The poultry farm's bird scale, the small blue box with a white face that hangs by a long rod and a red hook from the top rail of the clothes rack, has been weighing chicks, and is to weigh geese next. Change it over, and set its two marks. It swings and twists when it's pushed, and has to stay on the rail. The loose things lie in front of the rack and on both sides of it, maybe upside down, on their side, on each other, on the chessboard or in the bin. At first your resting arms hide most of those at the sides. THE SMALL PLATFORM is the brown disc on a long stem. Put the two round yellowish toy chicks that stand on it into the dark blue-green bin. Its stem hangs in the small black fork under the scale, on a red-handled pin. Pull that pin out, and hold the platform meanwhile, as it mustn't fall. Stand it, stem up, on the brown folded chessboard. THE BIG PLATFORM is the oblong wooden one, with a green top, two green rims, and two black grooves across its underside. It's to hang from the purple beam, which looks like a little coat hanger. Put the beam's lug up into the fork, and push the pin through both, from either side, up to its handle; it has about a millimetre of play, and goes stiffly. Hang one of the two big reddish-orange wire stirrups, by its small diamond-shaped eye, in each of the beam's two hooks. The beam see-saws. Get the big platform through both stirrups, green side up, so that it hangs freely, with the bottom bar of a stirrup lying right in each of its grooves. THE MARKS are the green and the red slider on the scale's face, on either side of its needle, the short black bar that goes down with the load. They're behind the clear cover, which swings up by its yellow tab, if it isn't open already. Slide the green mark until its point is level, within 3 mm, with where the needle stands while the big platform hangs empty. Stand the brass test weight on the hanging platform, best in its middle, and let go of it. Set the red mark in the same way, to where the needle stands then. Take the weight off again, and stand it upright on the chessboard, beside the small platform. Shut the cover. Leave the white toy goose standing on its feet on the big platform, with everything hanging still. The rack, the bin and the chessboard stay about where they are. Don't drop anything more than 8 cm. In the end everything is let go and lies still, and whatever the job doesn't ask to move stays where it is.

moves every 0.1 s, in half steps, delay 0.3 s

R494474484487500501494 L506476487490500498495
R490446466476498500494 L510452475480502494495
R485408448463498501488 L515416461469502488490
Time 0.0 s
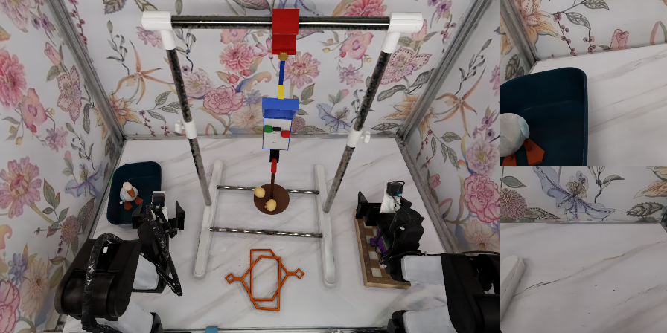C551 R591691378503522598600499497096 L428695373481518596597520515096

R482400439451498500491 L519414455457502485492
R480438423428500501488 L522446444434504483489
R481472409413500503492 L524478431419504483493
R482480400407500501487 L524476419415504482489
R485466392412502500491 L527460412420504481492
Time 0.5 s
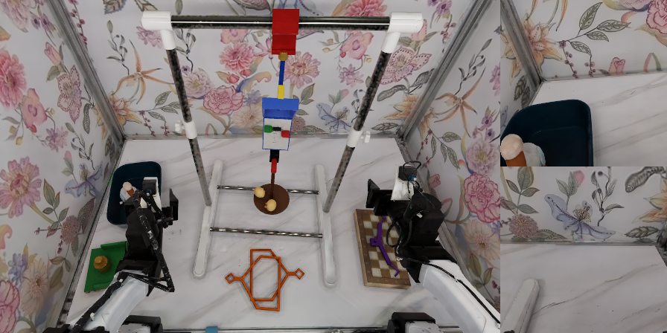C551 R588666372501525597600499499080 L430673370483519597598516514083

R486458390415502499487 L525452408425504482489
R487456389417502501492 L523458407425504482493
R491458391422504500489 L522460408425504482489
R491462394431504498493 L526452406429504483493
R497492413446504497500 L521466417443502484491
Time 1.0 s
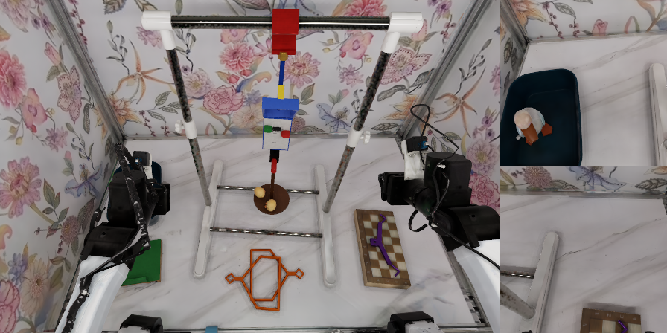C551 R583647360498560580600500502061 L435654361489553584599510506066

R505516433461504497500 L516488428455502488494
R510528454472506498500 L511508439465500490500
R508518471484504499500 L508506454473500493500
R505506486493504500500 L507492466483500493500
R503500492 L507484476487500494500
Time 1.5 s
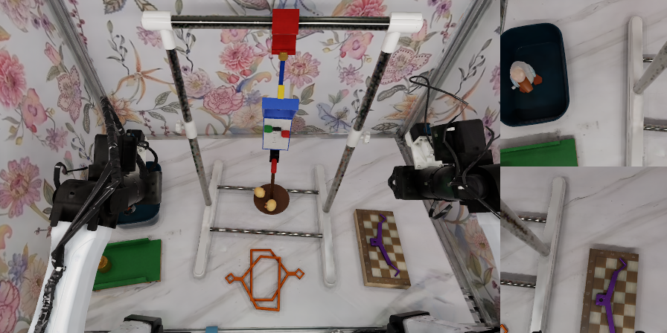C551 R581637349498580560600500503053 L438642352496575566600504502052

R503498495 L506482477490500493500
R503496500 L506482480492498494500
R502496501 L504488483493498495500
L505494486495498497500
L502496490
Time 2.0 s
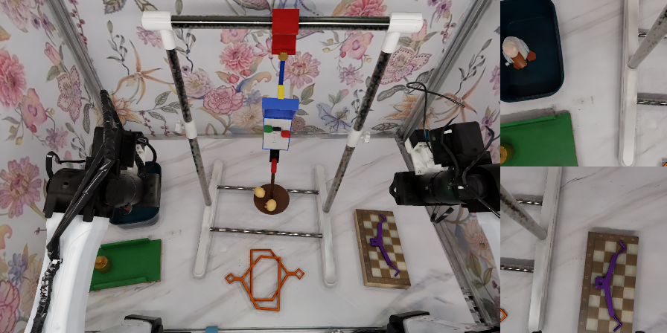C551 R582640346499584554600500502053 L439641347498582557600502501052

L503496492
L503494495
L503492495
L503492495
L502496497
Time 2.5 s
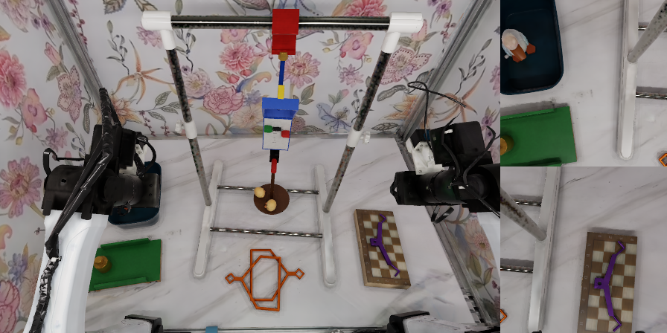C551 R582640346499584554600500501053 L439641345498584554600501502052

hold
hold
hold
R504522501494498498500
R510544500487496498500
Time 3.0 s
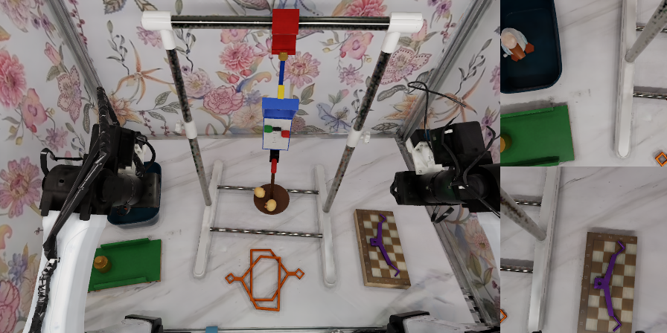C551 R582640346499584554600500501053 L440640344499584554600500502052

R516568499480492498494
R517582497475490497494
R511582498474486499494
R507580497476484500500
R508582499476484500500
R508584499476484500500
R509584497474484502494
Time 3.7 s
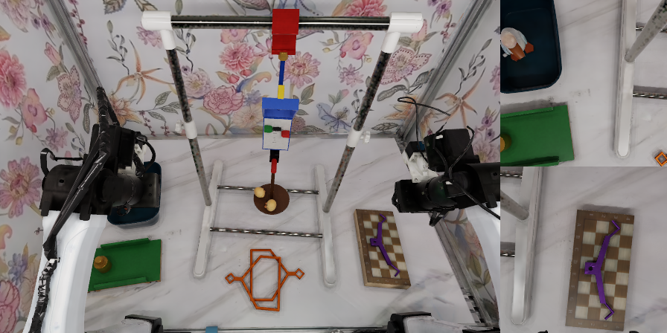C551 R586652345502590543600498501045 L440640344499584554600500502052

R509586497474484502494
R511586495474484502494
R509586494474484502500
R509584494474484502495
R509582494474486502500
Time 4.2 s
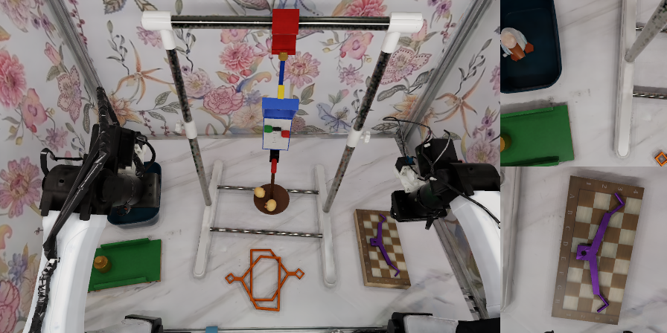C551 R590667345501596527600497506039 L440640344499584554600500502052

R503558492481488503500
R504554491482490502500
R504550488483490503500
R506556485481490503500
R504548483482492502500
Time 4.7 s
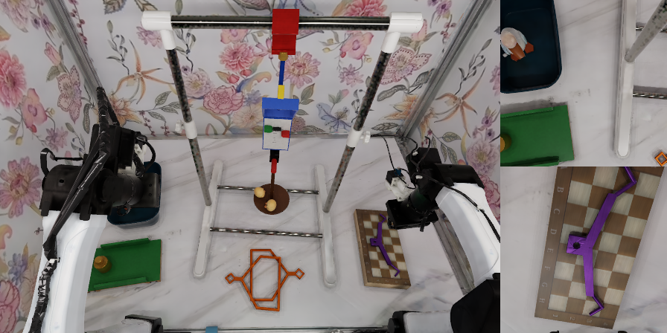C551 R592680346501599514599497512034 L440640344499584554600500502052

R503540485484492501494
R501534484486492502494
R501534481486494502500
R502534480483494503500
R502532480484494501500
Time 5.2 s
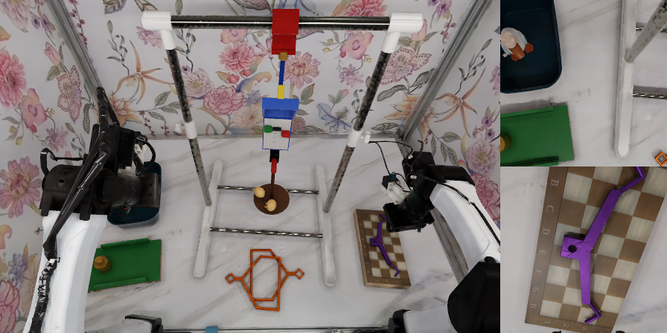C551 R594687346501600508599498515030 L440640344499584554600500502052

R503532478484494501500
R502532477484494501500
R502526477486496502500
R500522478488496504500
R499516477489496502500
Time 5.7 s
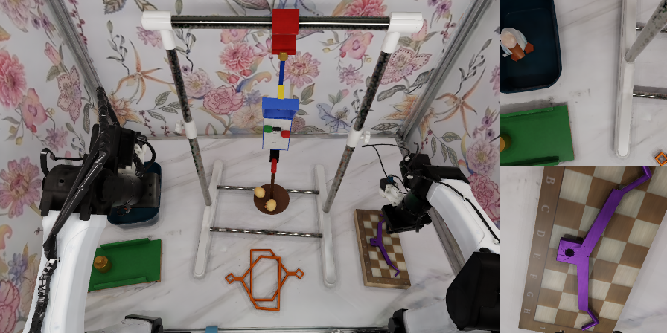C551 R594690347501600505599498517029 L440640344499584554600500502052

R497516476489496502500
R497516476488496504500
R497516476488496504500
R498512479491498503500
R498508482492498501500
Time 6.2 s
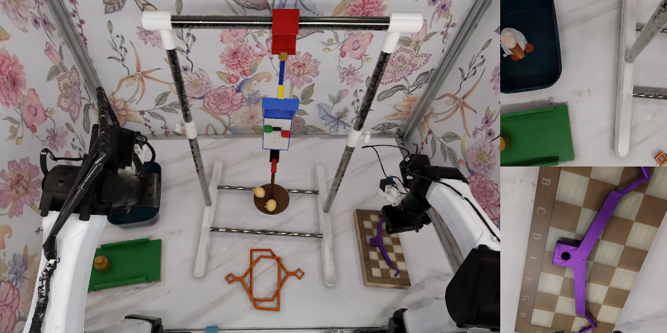C551 R595692347501600504599498517029 L440640344499584554600500502052

R496502488
R497500493
hold
hold
hold
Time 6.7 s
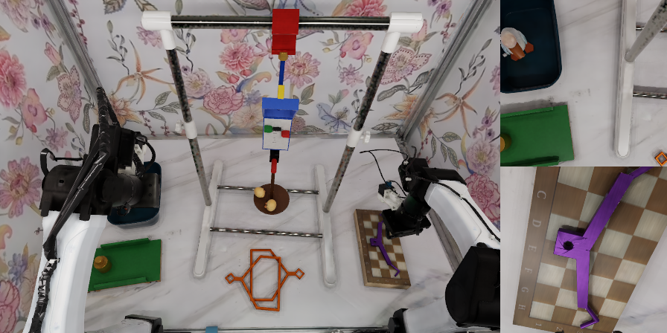C551 R595694345501600500598499519029 L440640344499584554600500502052

hold
R500520500
R500542497
R500560497
R501560506
R503552517510502500500
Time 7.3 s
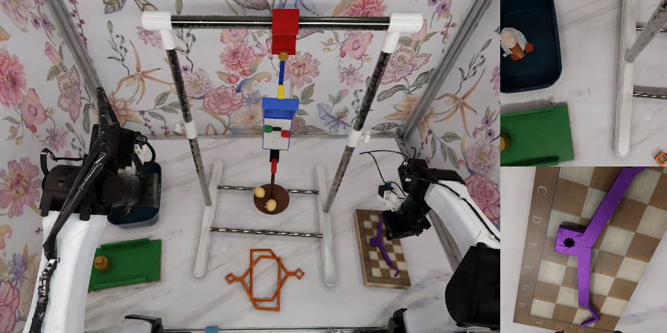C551 R595695343501600498598500519028 L440640344499584554600500502052

R503542519510502500500
R503532519510502500500
R503526519510502500500
R503522517507502500500
R504522515507502500500
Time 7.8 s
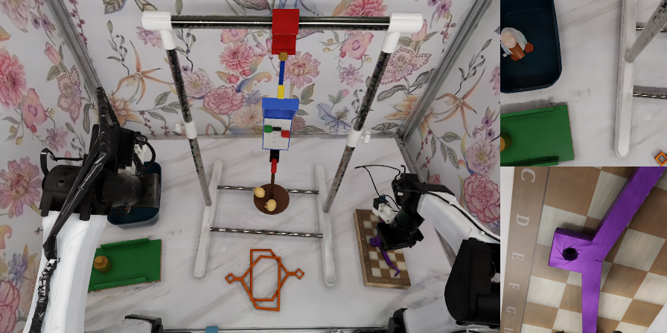C551 R595706341500600495598500519028 L440640344499584554600500502052

R502520514
R502520511
R502520511
R502514511
R502508511
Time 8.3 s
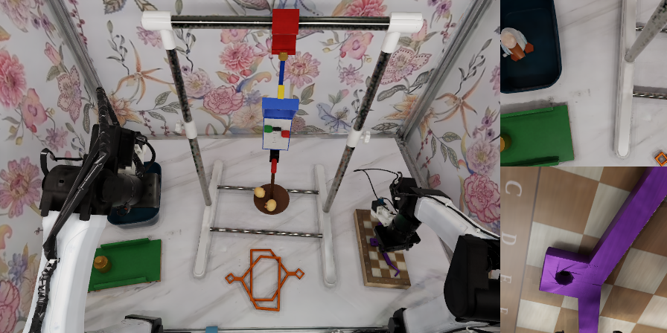C551 R595711342501600497598500518028 L440640344499584554600500502052

R502504511
R500502510
R501502508
R501502506
hold
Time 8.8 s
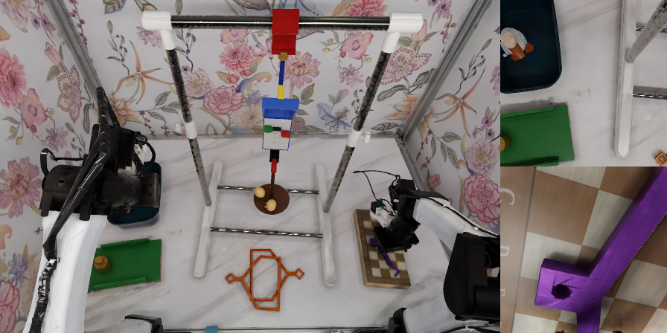C551 R595713342501600498598500518028 L440640344499584554600500502052

hold
hold
hold
R498506499
R498512499
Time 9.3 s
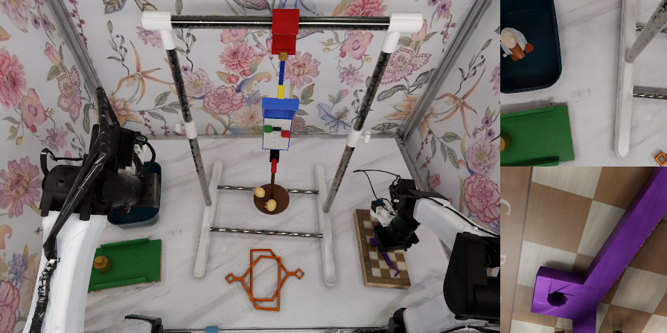C551 R595713343501600500598499518028 L440640344499584554600500502052

R500516500
R500516503
R500516503
R500500500
R500500500
R500498500
R500496500
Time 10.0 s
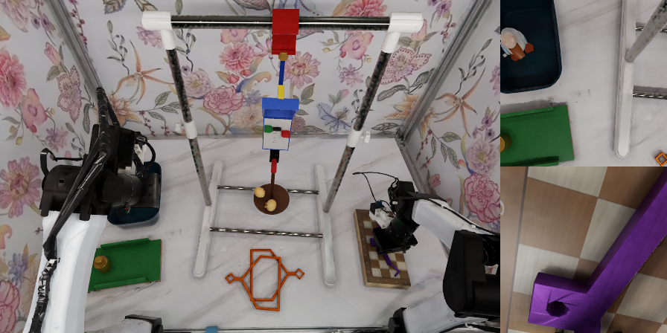C551 R595715342500600499598500518028 L440640344499584554600500502052

R500494503
R500492503
R500490503
R500488503
R500488503
R499488504
R501486506
R501486506503500500472
R501486508503500500472
R501486508503500500489
R501486508503500500490
R500488510503500500490
R500488510504500498490
R501490508
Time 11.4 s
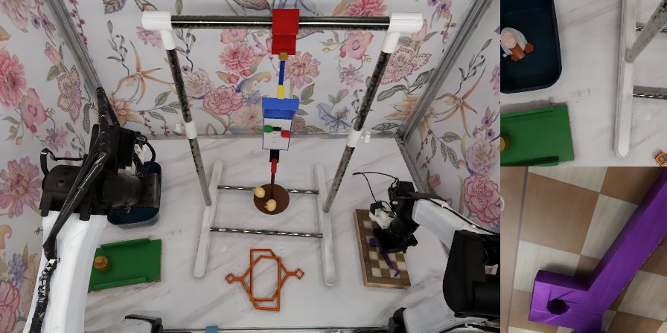C551 R595715342500600498598500518011 L440640344499584554600500502052

R501492506
R500494503
R500494503
R500496503
hold
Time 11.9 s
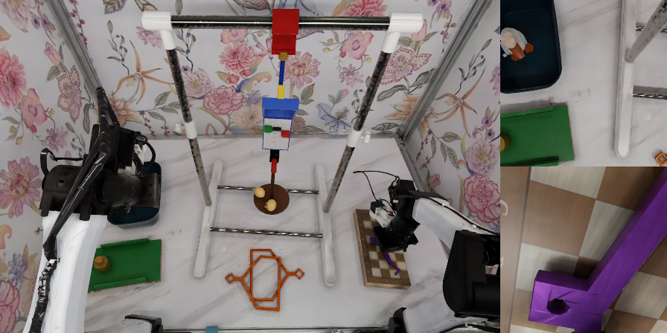C551 R595714343500600498598500518011 L440640344499584554600500502052

hold
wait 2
R502476501 L519512504504498501500
R500452500 L539524507507496500500
R500446500502512501490 L555534512512492501500
R496454495499522502490 L552530519516484501500
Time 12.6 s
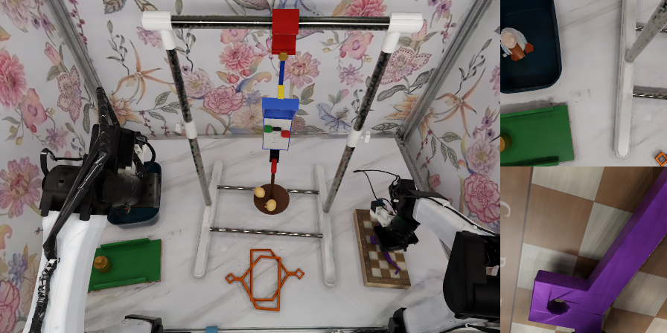C551 R595713343500600499598500518011 L440640344499584554600500502052

R495480487493532503490 L551526525520480502500
R493496483492538501490 L547524528523476502500
R492504487494540501490 L545524529524474500500
R491504492496540502490 L545524529524474500500
R491504496497542500490 L545522529526474498500
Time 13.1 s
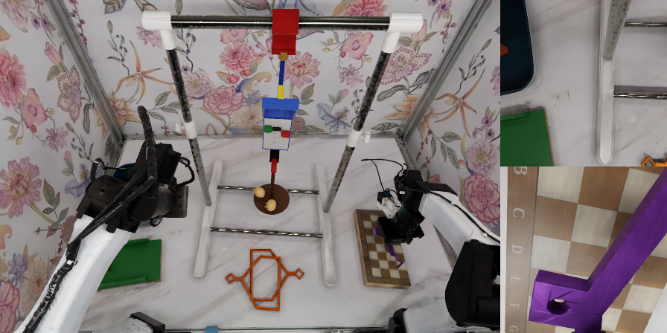C551 R595704345501600502599499510011 L452648345500583556600501498052

R491506496497544500490 L547526530524476500500
R491506496497542500490 L549530531523476502500
R492506497499540502490 L549532531522476503500
R493506495499542502490 L550530530523476502500
R492506497497544500490 L551530528523478502500
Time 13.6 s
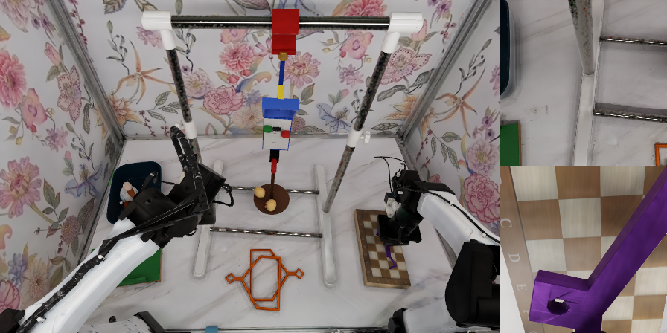C551 R594704344500600500599500485011 L465656347496577564600502504052

R491506496497542500490 L549530527523478502500
R491506496497538500490 L549530527523478502500
R492506494497540500490 L549532527522480503500
R492508494497544500490 L551534525522480503500
R492508494497542500490 L550534523522480503500
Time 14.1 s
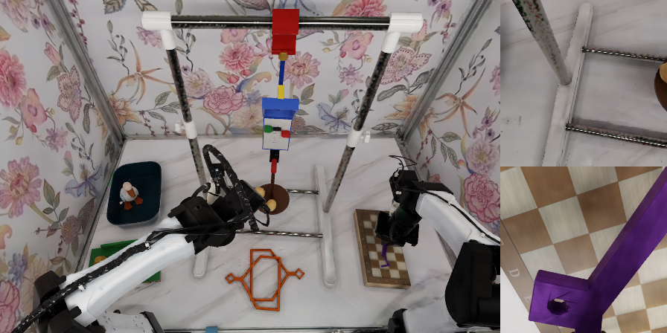C551 R593704344500600500591500459011 L479665351489569571599503512052

R493508495497540500490 L550534523522480503500
R492508494497542500490 L553530522522482503500
R492508494497544500490 L556524524525482503500
R492508494497542500490 L558516526526484501500
R492508494497540500490 L558516526526484501500
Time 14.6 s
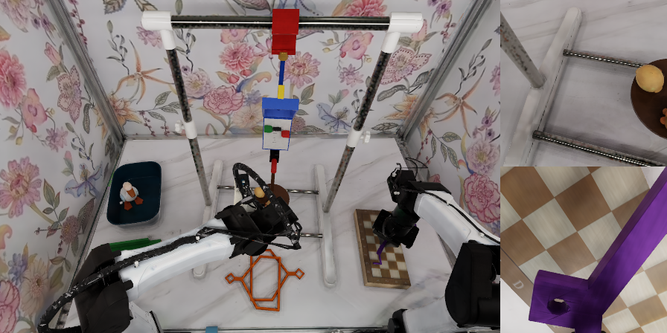C551 R592704344500600500580500440011 L491674353484563575598504518052

R492508494497540500490 L556520524526484501500
R492510494497544500490 L557522523525484503500
R492510494497542500490 L554522520524484504500
R493510493497540500490 L551520518524484504500
R495510494497528500490 L527510514518488505500
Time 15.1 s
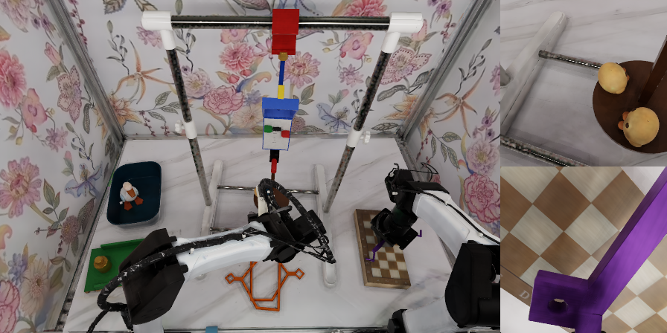C551 R591704344500600501560500420011 L505683357478555581597502525052

R495510494497530500490 L504500508511490508500
R493510493497534500490 L487490505509494508500
R492510494497538500490 L488488504508494510500
R492510494497538500490 L488492504506496512500
R492510494497540500490 L488492504505496511500
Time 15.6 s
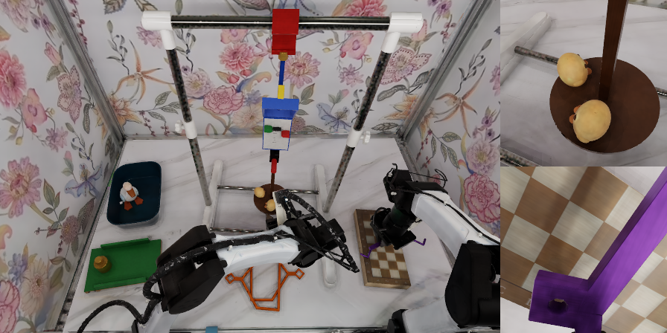C551 R590704344500600501542500409011 L515688359475549584595497530052

R493512493497542500490 L491496503503498509500
R493512493497542500490 L493500503501498508500
R493512493497540500490 L496502499
R491512492497540500490
R491512492497542500490
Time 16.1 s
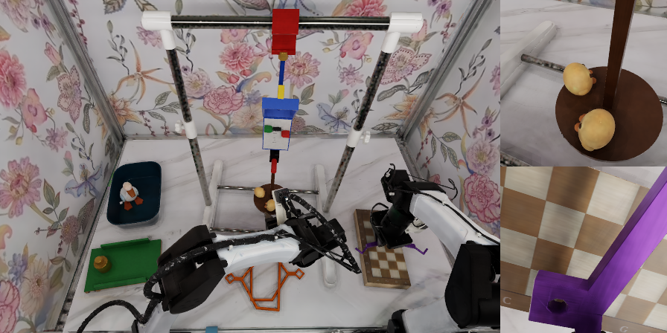C551 R589704344500600501522501402011 L514686359473546584595498532052

R491512492497542500490
R491512492497542500490
R492514490496542499490
R492514490496542499490
R494524488494540501490
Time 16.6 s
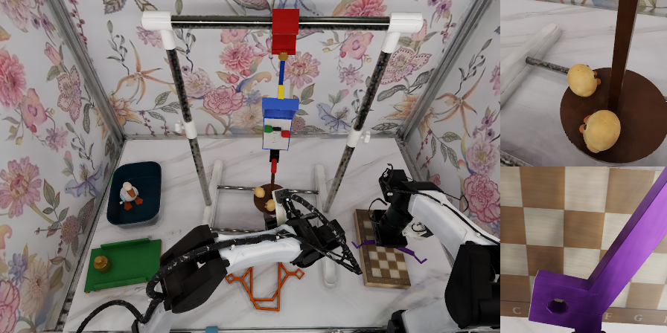C551 R588704345500600501494501400011 L513687359471545584595501532052

R495534489494538501490
R496534488494528501490
R496538488494518501490
R496538488493510500490
R496540488493504500490
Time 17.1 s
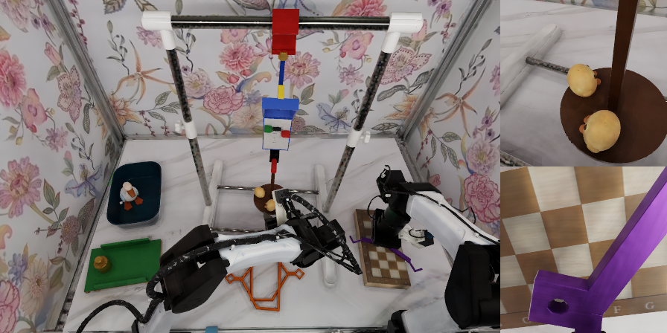C551 R587705345500600502471502404011 L513687359471545584595501532052

R496540488493502500490
R496542488493500500490
R498542486491500499490
R498538486491500499490
R499532487491500499490
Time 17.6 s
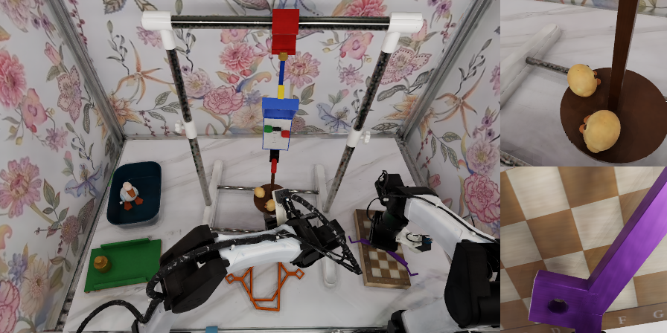C551 R587708345500600503465503406011 L513687359471545584595501532052

R500526486493498500490
R499524484491498499490
R500524483491498499490
R500524483490498500490
R500520483491498499490
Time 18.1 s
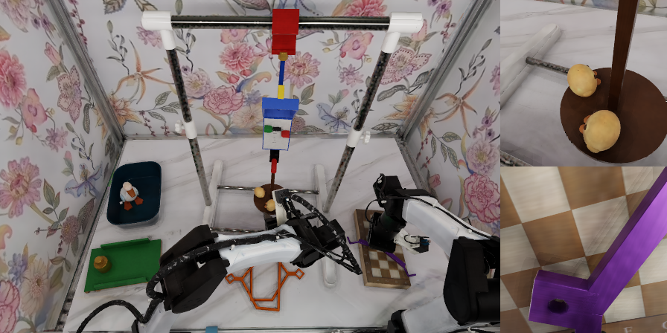C551 R586711345500600504465503407011 L513687359471545584595501532052

R500512490
R500504497
hold
hold
hold
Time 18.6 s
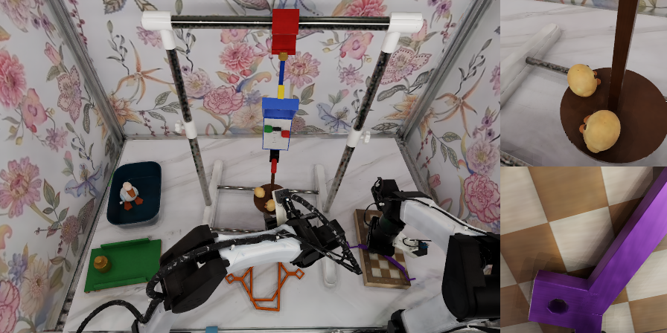C551 R586714343500600500465500406011 L513687359471545584595501532052

hold
R501500498500500500516
R501498498500500500516
R501498498500500500513
R501498498
R501498498
R500498500
R501482498 L503516519
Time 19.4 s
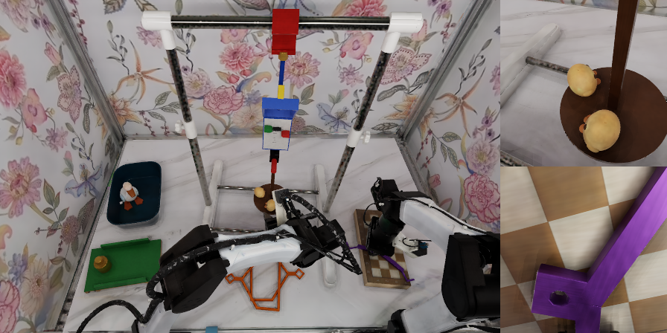C551 R586714343500600500465500406025 L513687359471545584595501532052

R500468500 L508530535
R502466501 L508532535
R501452506 L499540540
R502448504 L497538539
R500446503 L494538537
R502450501 L492542533497502508500
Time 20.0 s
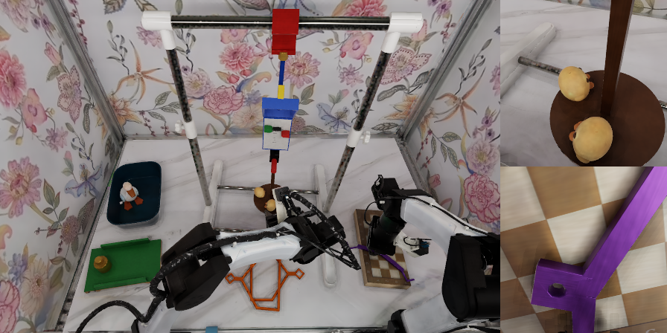C551 R586711343500600498465498406025 L514689363471545585595499533052

R501464498 L492538521497502508500
R501470496 L492534519497502508500
R501470498 L491532516497502508500
R502468501 L487532518497502508500
R501466506 L486534520496502509500
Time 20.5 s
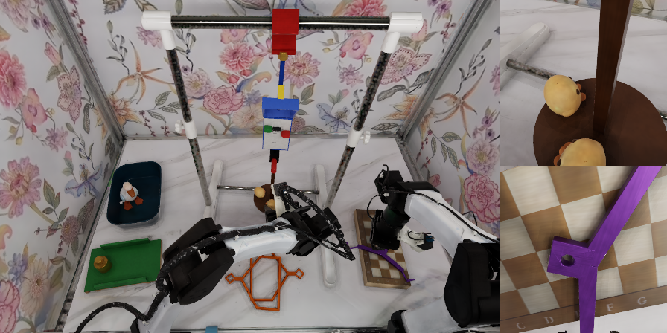C551 R586705343500600499465499406025 L514692368472545585594497533052

R500466503 L486534520496500509500
R500470503 L489532516497500508500
R500476503 L489530512495500507500
R500482503 L491526506495502507500
R500484503 L491524503495502507500
